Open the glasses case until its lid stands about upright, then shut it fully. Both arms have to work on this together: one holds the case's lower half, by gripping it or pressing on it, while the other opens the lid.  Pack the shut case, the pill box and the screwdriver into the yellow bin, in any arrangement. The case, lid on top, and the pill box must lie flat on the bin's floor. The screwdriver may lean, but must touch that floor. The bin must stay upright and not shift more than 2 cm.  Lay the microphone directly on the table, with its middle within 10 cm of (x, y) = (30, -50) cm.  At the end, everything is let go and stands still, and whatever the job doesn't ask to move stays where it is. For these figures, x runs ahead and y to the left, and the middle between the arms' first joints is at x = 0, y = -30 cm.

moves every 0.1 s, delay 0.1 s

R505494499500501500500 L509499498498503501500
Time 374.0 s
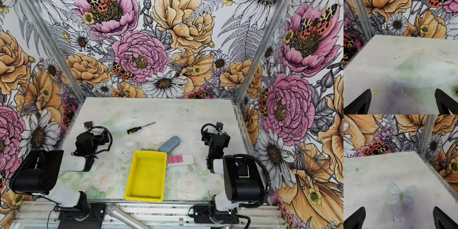C550 R564696383525530592597498474094 L396700385487531594599500514093

R510488498500503500500 L518498496497506502500
R523470496501507500500 L542493492493513505500
R534452496502510500500 L560487488491519509500
R539444496503511500500 L574486485488524511500
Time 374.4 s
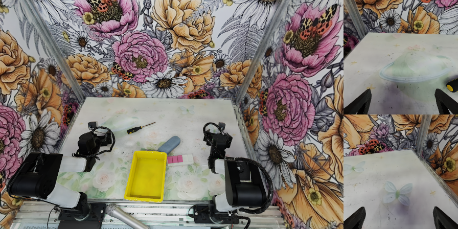C550 R570691381530531590595498469094 L408699382497536593600503502093

R537450495500511500500 L576487485486525513500
R526472494496507500500 L576491484483524514500
R517487494494505500500 L575495481482524515500
R508497495495502500500 L574496480482524516500
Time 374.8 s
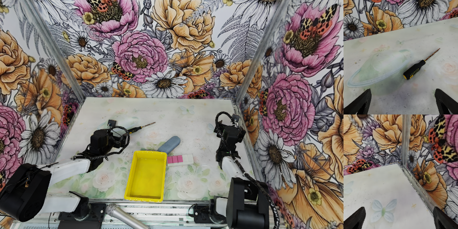C550 R581677380540528587591499459094 L436693377520547586595512471093

R503497497 L572496478482524516500
R501492499 L572498479481525517500
R501489500 L572500478481525517500
R501486501503500500500 L572501476481526517500
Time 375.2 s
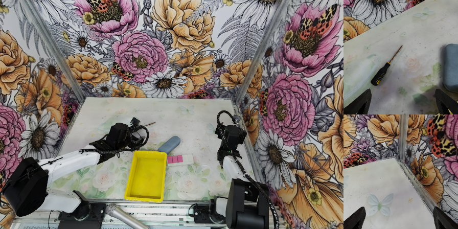C550 R581680379540534585591497458094 L462689372534562570581518444093

R501485501504500500500 L573501473481527516500
R501485501504500500500 L570508471481528516500
R501484502504500499500 L567515470481528516500
R501484502504500499500 L560530468481528516489
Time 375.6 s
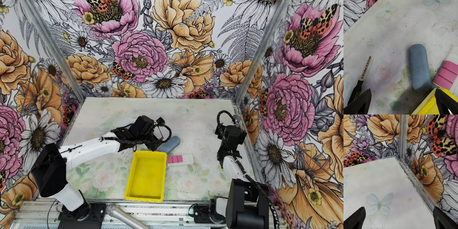C550 R581680379540534585591497458094 L488688366541576549560518422093

R501484502504500499500 L557539466481528515489
R501484502505500499500 L551550465482528514494
R501484502505500499500 L548554465482528513500
R501484502505500499500 L540549468485525511500
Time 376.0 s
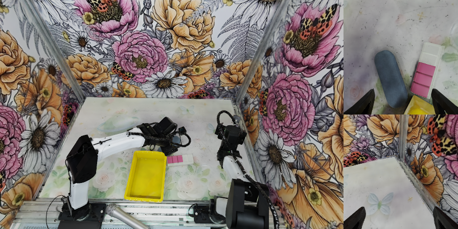C550 R581680379540534585591497458094 L509705357539590522531510406083

R501484502505500499500 L534541472487522509500
R501484502505500499500 L522526477490517506500
R501485502504500500500 L515515482492512504500
R501487502504500500500 L506507487494508503500
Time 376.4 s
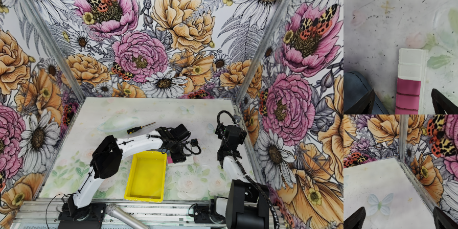C550 R581678379540533586591497458094 L516714353535593510517504402083

R501492502 L503502490495505502500
R500497501 L501502491496504502500
R500498501 L500502491496503501500
R500498501 L500502492496503501500
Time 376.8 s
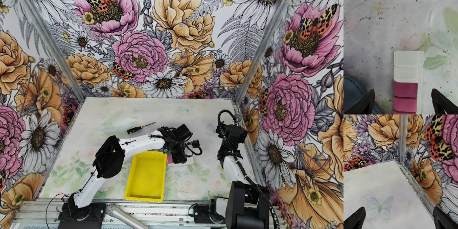C550 R581677379540531586591498458094 L517714352535593508515503401083

R500498501 L501502492496503501500
R500498501 L501503492497502501500
R500498501 L501502493497502501500
R500498501 L501502493497502501500
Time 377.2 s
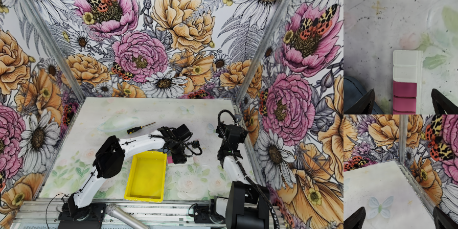C550 R581676379540531586591498458094 L517714352535593508515503401083

R500498501 L501502493497502501500
L501502493497502501500
L501502493497502501500
L501502494497502501500
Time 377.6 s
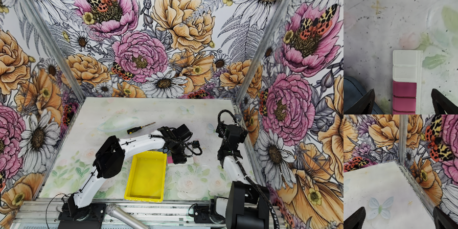C550 R581676379540530586591498458094 L517714351534594507514502401083

L501502495
L500501497
L499501498
hold
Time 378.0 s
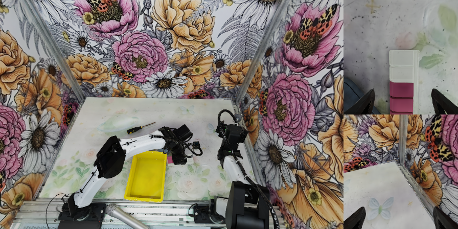C550 R581676379540530586591498458094 L517715350534594505513501401083

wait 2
L501504499
L501508500
L503518500
L505527501
L505528501
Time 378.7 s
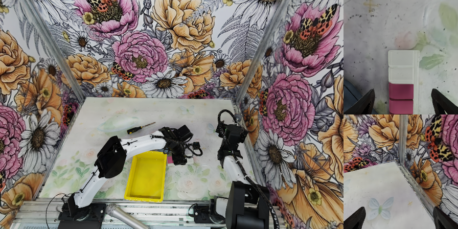C550 R581676379540530586591498458094 L518717351534594505513500401083

L503525500
L501516500
L501508500
L501505500
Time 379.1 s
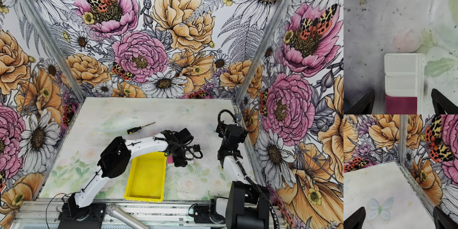C550 R581676379540530586591498458094 L518723351534594504512500401083

L500506499
L499506499
L499506499
L499506499
L498506499
L498506499
L499506499
L498506499
L498506499
L498506499
L498506499
L498506499
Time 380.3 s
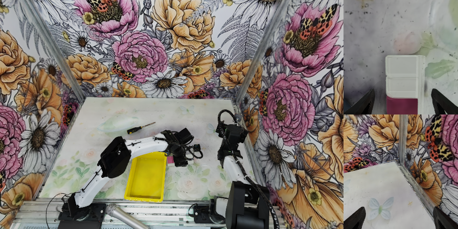C550 R581676379540530586591498458094 L518723351534594505512500401083

L499505499
L500503499
hold
hold
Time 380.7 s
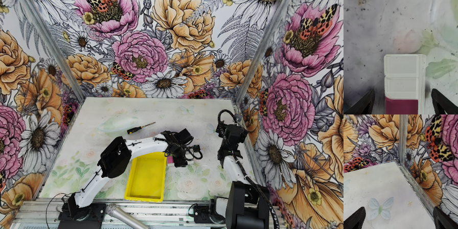C550 R581676379540530586591498458094 L518724351534594505512500401083

hold
hold
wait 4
L499500500500499500460
L499500501500499500460
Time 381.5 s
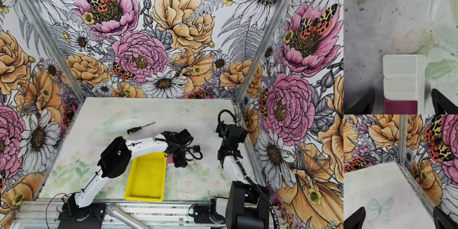C550 R581676379540530586591498458094 L518724350534594505512500401064

L500500501500499500462
L500499501500499500473
L500499501500499500473
L500499501500499500473
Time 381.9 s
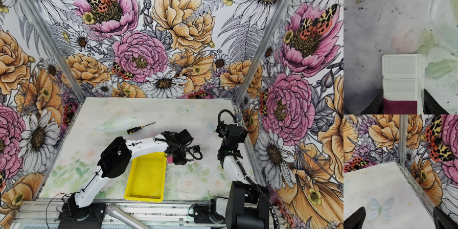C550 R581676379540530586591498458094 L518724350533594504512500401053

L500492501
L500486501
L504468503501499498490
L508450505502499496490
L522429511506499490490
L531417516509499485490
L525418511508494483490
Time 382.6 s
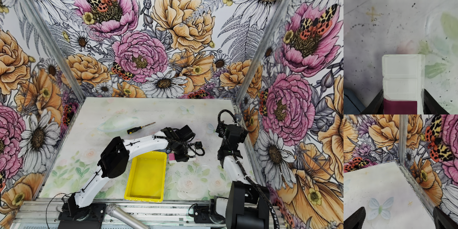C550 R581676379540530586591498458094 L524711353540591508513503401053

L515426505505489484490
L490442491499476488490
L473445484496466488490
L453452475492453489490
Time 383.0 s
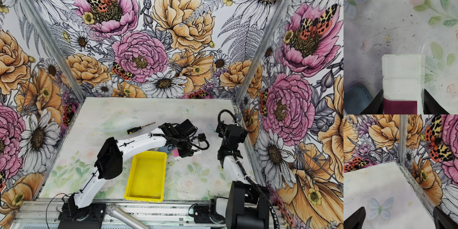C550 R581676379540530586591498458094 L520701348543589513534498406053

L446455475490445489490
L441462476488439489490
L438469476487436490490
L435484480488438490490
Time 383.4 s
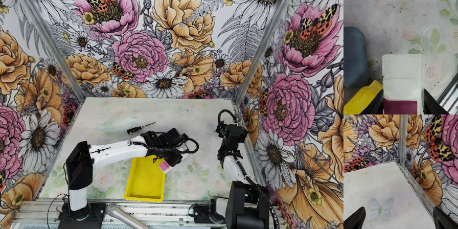C550 R581676379540530586591498458094 L500695335535591521577484439053

L432495483489442491490
L436509491493450491490
L444517498497457491490
L468519507501469491490
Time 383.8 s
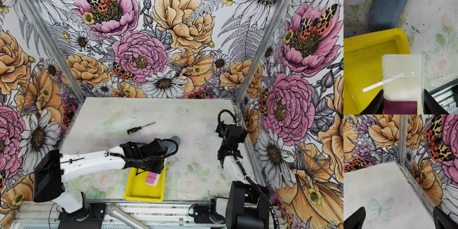C550 R581676379540530586591498458094 L481701328526594524595479477053

L488519515504478492490
L508516523506486492490
L515518524507491494490
L515522523506494496490
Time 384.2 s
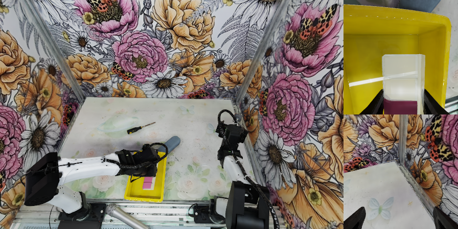C550 R581676379540530586591498458094 L479711329526593527596475493053

L511522520506496497490
L507516519506497497490
L505512518506497497490
L503506516506497498490
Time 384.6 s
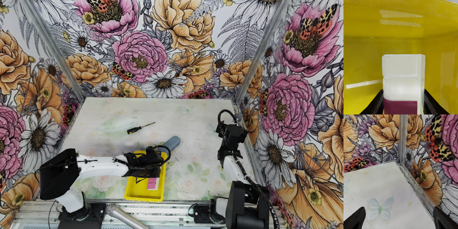C550 R581676379540530586591498458094 L481720331527592527596474494053

L502503514505497498490
L500499512505497499490
L498498511504497500490
L496498509504498501490
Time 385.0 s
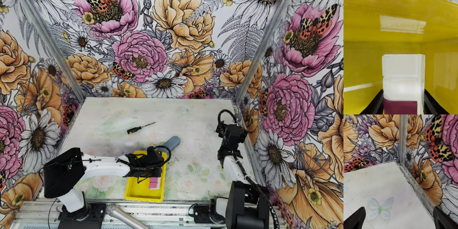C550 R581676379540530586591498458094 L483721332529591529596472494053

L496498509504498501490
L496498509503498501490
L495498509503497501490
L495498508503498501490
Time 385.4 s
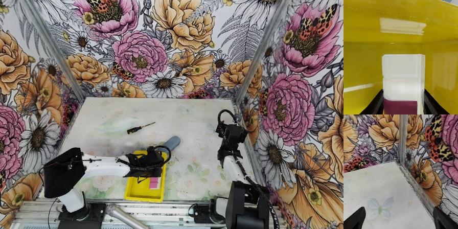C550 R581676379540530586591498458094 L483721333529591529596471494053

L495498508503498501490
L495498508503498501490
L495498508503498501490
L495498508503498501490
L495498507503498501490
L496498506503498502490
L496498506503498502490
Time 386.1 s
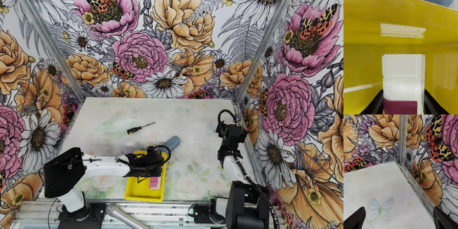C550 R581676379540530586591498458094 L483721333529591530596471494053

L496498506503498502490
L496498506502498502490
L496498505502498502490
L496498505502498501490
L496497505502498501490
L496497505502498501490
L496497505502499501490
L496497505502499502490
R493504499497501502492 L496498507502498502490
R485507498494502504492 L496498508502498501490
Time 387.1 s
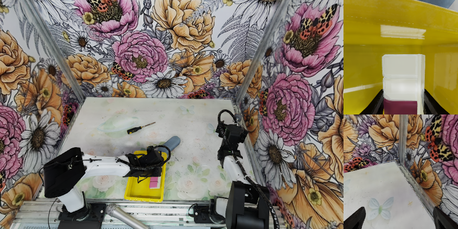C550 R581676380540531586591499458088 L483721333529591530596471494053

R466517495486505509500 L496498509502498501490
R451526491480508513500 L496498510502498501490
R442536486473511516500 L497498508502499502514
R443547480467515518500 L498498507502500502510
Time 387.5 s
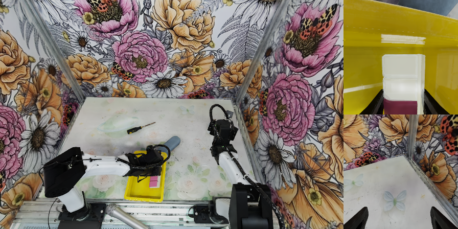C550 R563677382533544583592505461086 L482721334529591530596471495054

R445554474463517518500 L498498506502500502508
R446556469462518517500 L499497506
R446554465462518516500 L499491505
R446552463462518515500 L499484504
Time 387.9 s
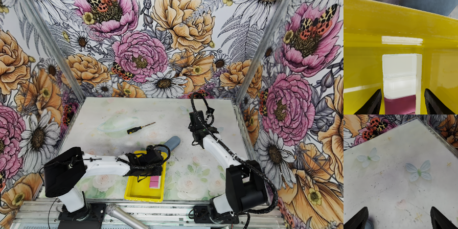C550 R539688383526573563586511451086 L482721334528591530596472495062

R444549463462517515500 L494469500
R442547462462516516500 L491454496
R442545462462514516500 L487441493503500499500
R443542461462513516500 L485437492504499499500
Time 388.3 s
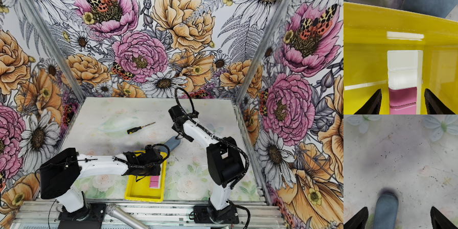C550 R516700381515592536578512438086 L480714333528591530596472496062

R452536462465511513500 L484451492503499500500
R460531463469509510500 L485465493
R476523465474507506500 L488479496501499503500
R487517468479505503500 L493485499502499502500
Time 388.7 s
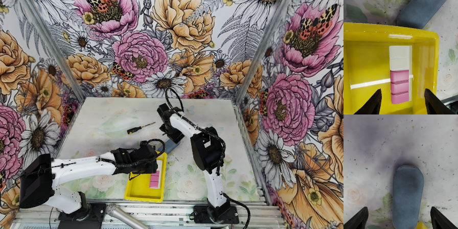C550 R499708378500599513571509430086 L476704330528591530596472495062

R498511472484503499500 L497485502
R504508475487502497500 L500484503503499499500
R507508477489500496500 L500484504504499499500
R509508479490500495500 L501484504504499499500
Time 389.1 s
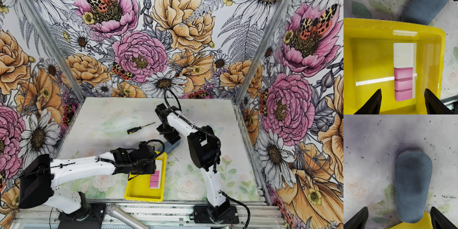C550 R496709376495600507568508427086 L475704330526592529596474496062

R510509480491500494500 L501483504504499499500
R510509480491500494500 L501483504504499498500
R510509481491499494500 L501483505504499498500
R510509481491499494500 L502484505504499498500
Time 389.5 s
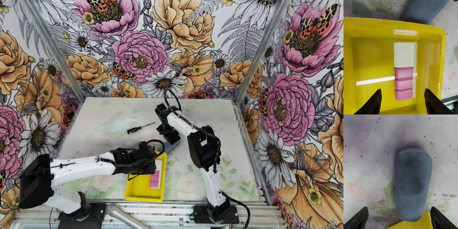C550 R496709376495600506568508427086 L475704330526592529596474495062

R510509481491499494500 L502484505504499498500
R510509481491499494500 L501483505504499498500
R510508481492499494500 L501483505504499498500
R510508481492499494500 L501484505504499498500
R509508483493499495500 L502484505504499498500
R509507484493499495500 L502484505504499498500
R509508484493499495500 L501483505504499498500
R509507484493499495500 L502483505504499498500
R509507484493499495500 L502483505504499498500
R509507484493499495500 L502484505504499498500
R509507485493499495500 L501484505504499498500
R508507485493499495500 L501484505504499498500
R508507485493499495500 L502483505504499498500
R508507485494499495500 L501484505504499498500
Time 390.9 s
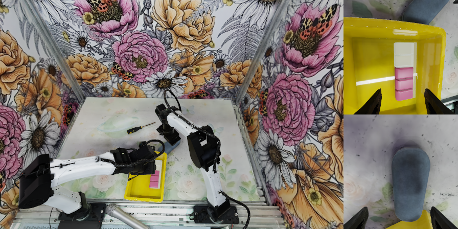C550 R496710375496600505568506427086 L475704330526592529596474495062

R508506486494499496500 L501484505504499498500
R508506486494499496500 L502484505504499498500
R508506486494499495500 L502484505504499498500
R508506485494499495500 L501484505504499498500
R508506485494499495500 L501484505504499498500
R508506486494499495500 L501484505504499498500
R508506486494499495500 L502483505504499498500
R509506486494499495500 L501484505504499498500
R508506486494499496500 L501485504504499498500
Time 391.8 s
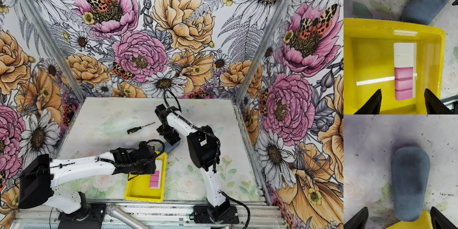C550 R496710375496600505568506427086 L475703330527592530596474495062

R508506486494499496500 L501488503503499499500
R509506486494499495500 L500489503503499499500
R509506486494499495500 L501489503503499499500
R509506486494499495500 L501489503503499499500
R509506486494499495500 L501489503503499499500
R509506486494499495500 L501489503
R509506486494499495500 L501489503
